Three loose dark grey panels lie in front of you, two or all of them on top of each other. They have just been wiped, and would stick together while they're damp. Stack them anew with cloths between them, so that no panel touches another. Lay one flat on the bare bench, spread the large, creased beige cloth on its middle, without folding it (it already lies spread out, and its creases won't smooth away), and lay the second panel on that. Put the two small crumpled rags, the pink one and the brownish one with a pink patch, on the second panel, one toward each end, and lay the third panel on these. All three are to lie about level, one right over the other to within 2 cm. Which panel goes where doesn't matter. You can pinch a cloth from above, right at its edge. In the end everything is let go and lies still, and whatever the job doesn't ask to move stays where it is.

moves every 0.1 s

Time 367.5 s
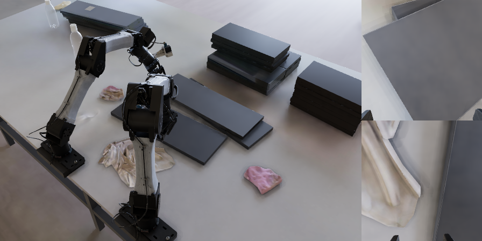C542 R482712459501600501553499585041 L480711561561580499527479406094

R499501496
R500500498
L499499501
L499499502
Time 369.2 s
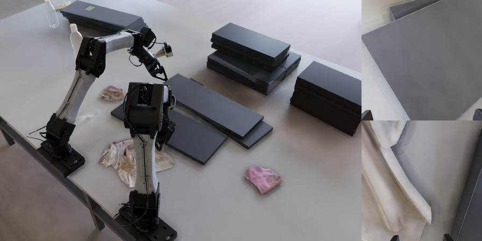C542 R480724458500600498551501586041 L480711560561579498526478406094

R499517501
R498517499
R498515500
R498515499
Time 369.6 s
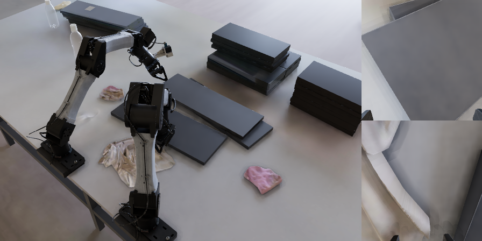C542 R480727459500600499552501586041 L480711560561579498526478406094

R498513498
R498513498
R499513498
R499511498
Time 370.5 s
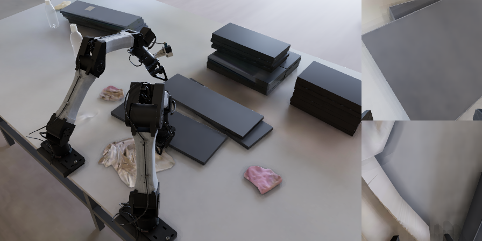C542 R480730459500600500552500585041 L480711560561579498526478406094

R498507496
R498506496
R499505496
R499505496
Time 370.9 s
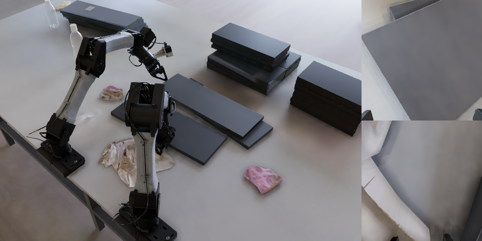C542 R480730459500600500553500585041 L480711560561579499526478406094

R498505496
R498504496498500500460
R498504496498500500460
R501504499500500499482
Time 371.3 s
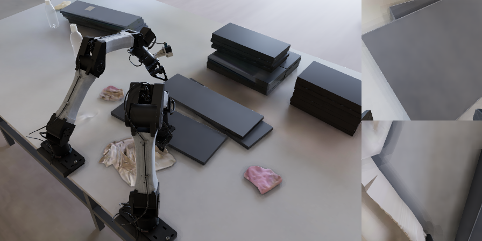C542 R480730460501600502553498585009 L480711560561579499526478406094

R499507493497500501492
R499506493497500501492
R499505493497500501492
R499505493497500501492
R499505493497500501492
R499504493497500501492
R498504493497500501492
R499504493497500501492
R499504493497500501492
R499504493497500501492
R499504493497500501492
R500496495497500501492
R501488497497500501492
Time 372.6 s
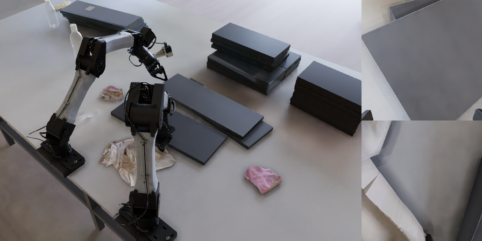C542 R480730460501600502553498585009 L480711560561579499526478406094

R503472501497500501492
R506456504497500501492
R510446513
R512442517
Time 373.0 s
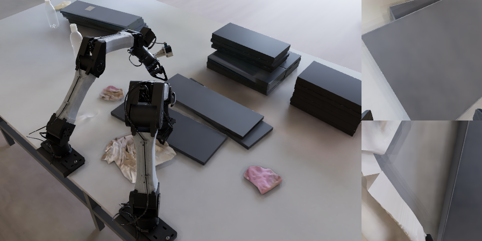C542 R481723462501600500553500585009 L480711560561579499526478406094

R518454521500500500492
R521469523
R519484518498499501492
R520490521499499500492
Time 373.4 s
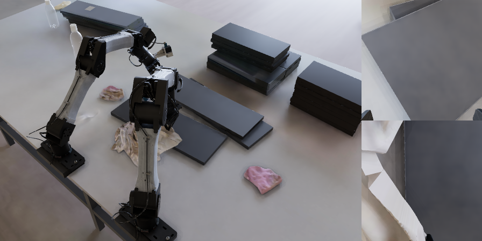C542 R487713473501600501555498584009 L480711560561579499526478406094

R521490526
R520488529502499500492
R523489532503500500492
R524489531503500500492
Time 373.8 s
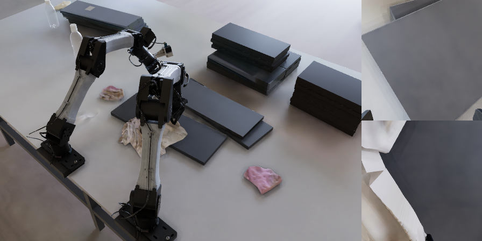C542 R493713483501600502556497583009 L480711560561579499526478406094

R522489528
R522493529503499499492
R522495529502499500492
R518495522
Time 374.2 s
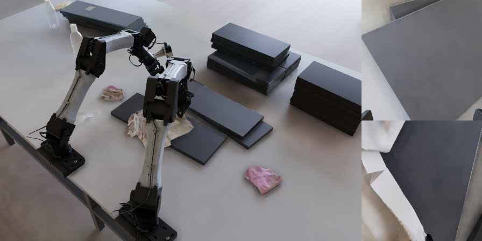C542 R499715494502600505556494583009 L480711560561579499526478406094

R519500520503499499492
R519503515
R520506519504499499492
R521508520505499499492
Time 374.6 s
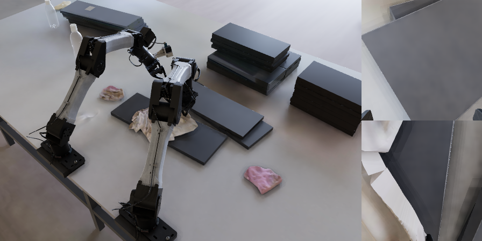C542 R504720500502600506557494582009 L480711560561579499526478406094

R516504512504499499492
R515500514505499499492
R513497515506498498492
R513496516506498498492
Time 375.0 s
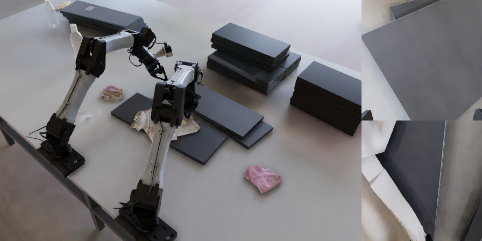C542 R506724501503600506557494582009 L480711560561579499526478406094

R513497514506499498492
R513496512505499499492
R513497511505499499492
R513499511505499499492
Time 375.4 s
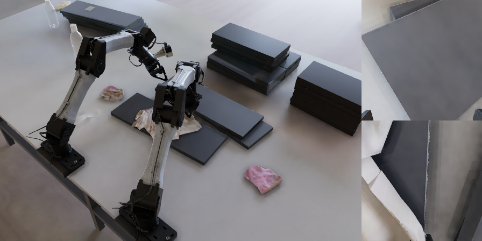C542 R508725504503600508556491582009 L480711560561579499526478406094

R512501510504499499492
R511501510504499499492
R510501509504499499492
R509500506
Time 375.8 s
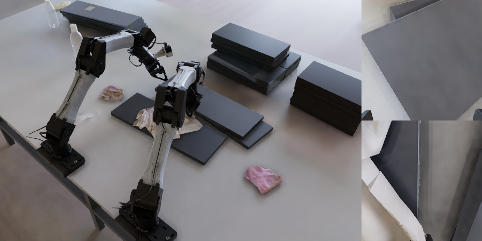C542 R509725505504599510556490582009 L480711560561579499526478406094

R509499506
R508500505
R508500504
R507499504
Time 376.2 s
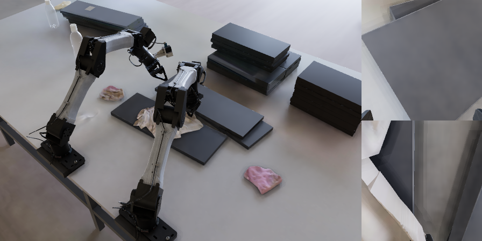C542 R510725506504599511556489582009 L480711560561579499526478406094

R506500503
R503500502
hold
hold
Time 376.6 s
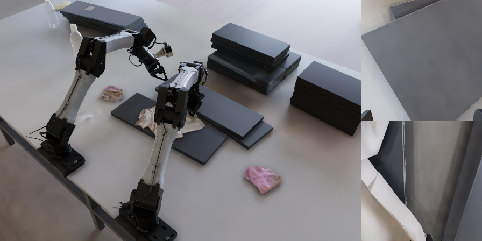C542 R511725506504599512555488582009 L480711560561579499526478406094

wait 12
R499499499499500500514
R499500499499500500514
R499500499499500500512
R498501497
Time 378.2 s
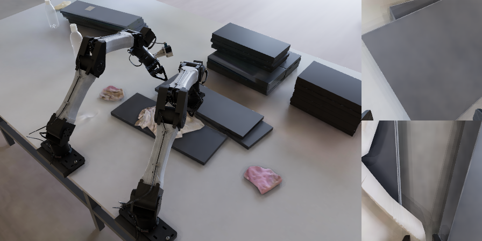C542 R511725508505599514555486582022 L480711560561579499526478406094

R499501496
R499501496
R499494497500501500500
R499487497502500499500
R500473497504500499500
R500459498506500498500
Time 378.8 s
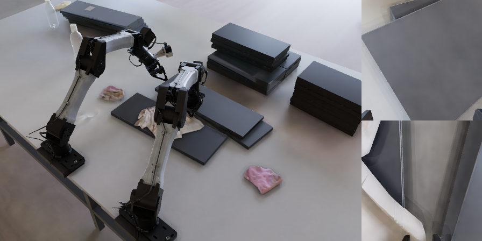C542 R511725507504599513555487582022 L480711560561579499526478406094

R511450495509506501520 L501500499
R521444493511512505520
R522448495512513505511
R529454494512516507513
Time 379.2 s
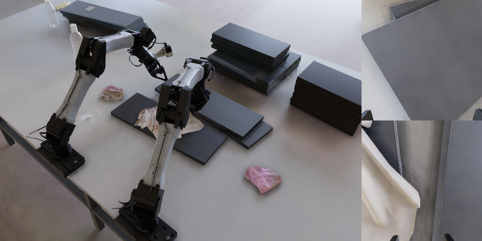C542 R517718503502599515563487576044 L480711560561579499526478406094

R528458495513518508512 L500500499
R529464494514520510512
R531466493516521511506 L500499499
R533470493516522511509 L500499498
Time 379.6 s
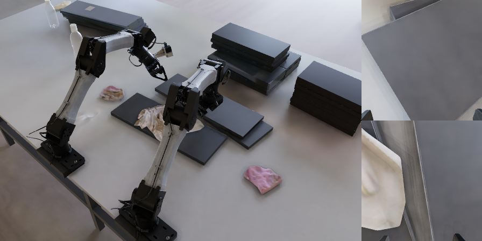C542 R526716497495598519578492562060 L480711560561580499526478406094

R534471497518522510506
R534472501519522510509 L500499498
R534472501519522510506 L501497499
R535470502519522509509 L501495500
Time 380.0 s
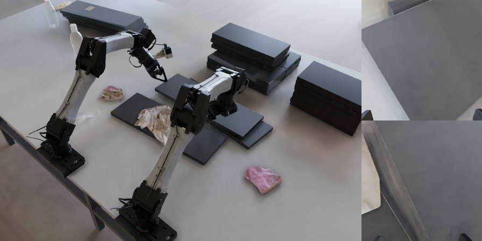C542 R537717491488595528591499541071 L479713560560580498527477406094

R536469502519522508506 L502494499
R536469501518522508509 L502494499
R536468501518522508506 L502493499
R537468501518522508508 L501492499
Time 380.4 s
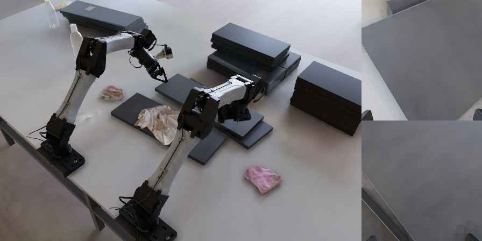C542 R548717487486591539598507518082 L480713559560580498527477406094

R535471500517520508506 L500492500
R525472503515515505500 L500493500
R521475505514513504506 L500496500
R518477506513511503506
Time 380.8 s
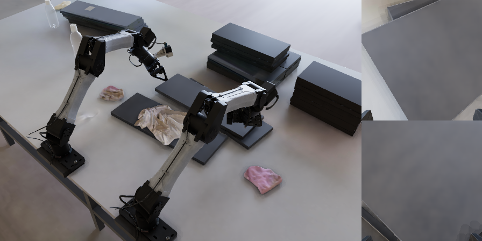C542 R557716484487587548599514501090 L480711559561579499526478406094

R518476506512510503500 L500502499
R517476506512509502500 L500502499
R518477505511508501500
R517479506510507500500
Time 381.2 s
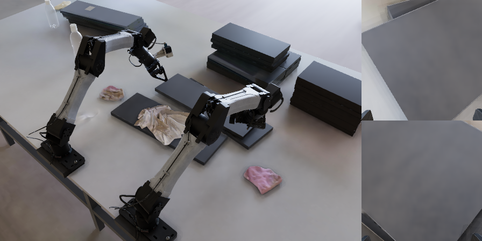C542 R560715483487584552598519493092 L480711559561580499527478406094

R514480506509506500500
R514481506509505499500
R515482506509505499500
R514483506509505499500
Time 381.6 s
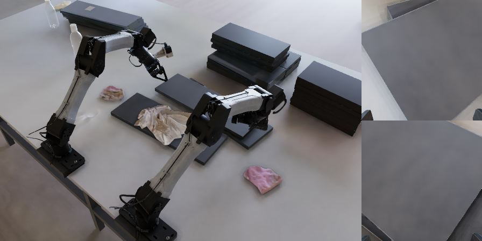C542 R562715482488583555597522489092 L480711559561580499526478406094

R512484507508503498500
R509484508507502497500
R507485509507501497500
R506485509507501497500
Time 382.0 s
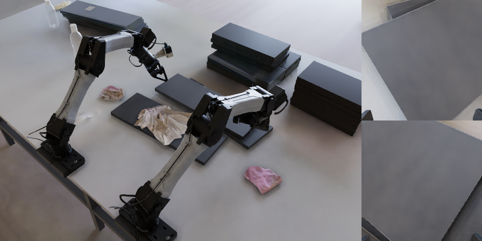C542 R563714482488582556597523487092 L480711559561580499526478406094

R506485509507500497500
R505486507506500497500
R504488504504500498500
R503490502503500498500
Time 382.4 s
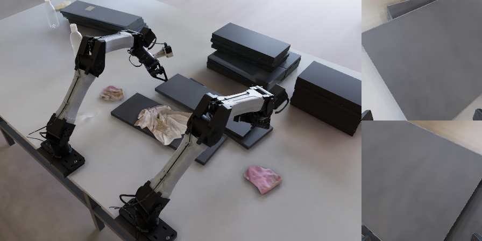C542 R564713484489580559597522488092 L480711559561580499526478406094

R502491500
R501492500
R500493499
R500494499
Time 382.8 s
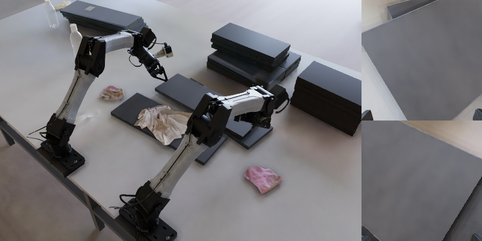C542 R565712485490579561597522488092 L480711559561580499526478406094

R500494499
R500497499
hold
hold
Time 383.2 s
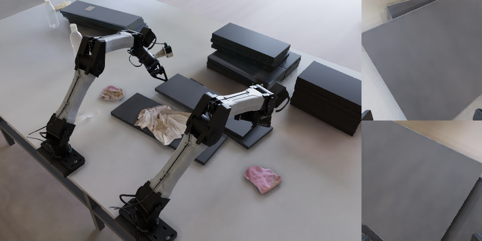C542 R565710485491579561597521488092 L480711559561580499526478406094

R499502500
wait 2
R502509502495501501500 L502508501500500504500
R503516504492502501500 L505514502499499507500
R504517505492502501500 L505514502499499507500
R502530502489503503500 L504523501497499508500
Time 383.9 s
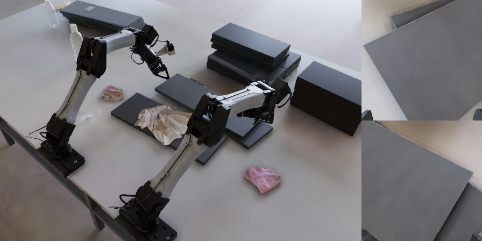C542 R568707486494579561597518487092 L482708560559581502527483405094

R497541500487503505500 L499534498494498510500
R496542500487503505500 L497537498493498510500
R496538500488503504500 L497535497493498510500
R497532500489503503500 L497530497494498509500
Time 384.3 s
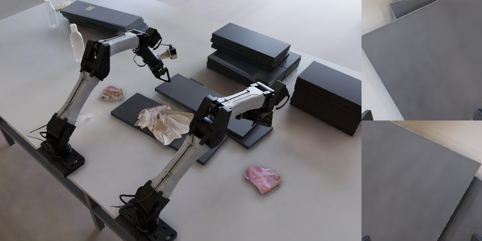C542 R567713486493583555597519483092 L483714560554584501529482406094

R498530500490502503500 L498527497495499508500
R498527500492502503500 L497524497495499506500
R496528498493501503500 L496525495495499505500
R493530495493501503500 L495526494495499504500
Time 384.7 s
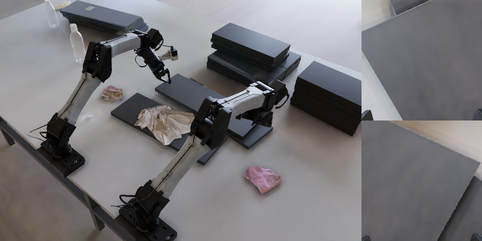C542 R568715486493585553596519482092 L483716560551586500531482406094

R493528496494501503500 L495525494495499504500
R494524497495501502500 L496520496497500503500
R499513501497501500500 L499512499
R500508503 L500511499
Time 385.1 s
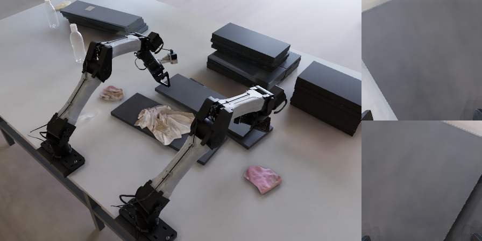C542 R566720485491586550596522480092 L482719559549587499531481407094

R500507503 L500509499
R500507503 L500508499
R500507503 L499508499
R500506502 L499508499
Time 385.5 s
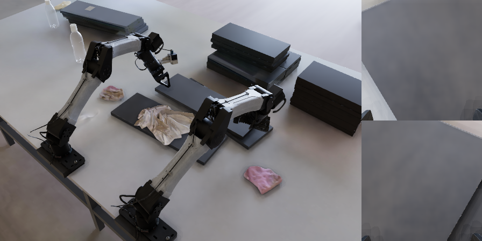C542 R566720486492587549596520480092 L482719559549587499531481407094

R501506500 L499508499
R502505500 L499508499
R501506500 L499507499
R501506499 L499507499
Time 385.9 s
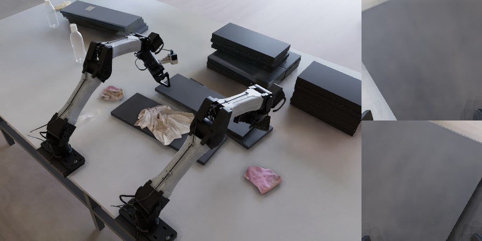C542 R566720486493587549596520480092 L482720559549587499531481407094

R499506498 L499506499
R499504499 L499504499
R500502499
hold
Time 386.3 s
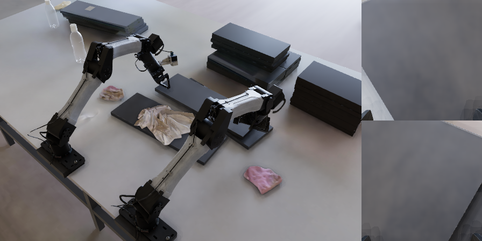C542 R566722486492587548596520480092 L482721559548587498532480407094

hold
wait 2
R498500500 L500500499
R496502499 L501501498
R494504500 L501502497
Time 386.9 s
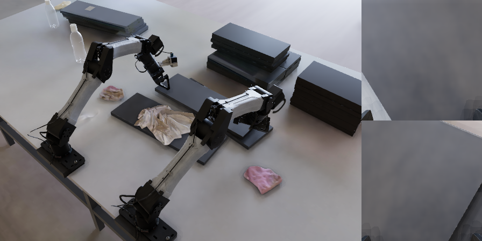C542 R566722486492587548596520480092 L481723558548588497532479407094

R493506499 L503501496
R492503501 L503499496
R491502502 L503498496
R489503502 L504500494
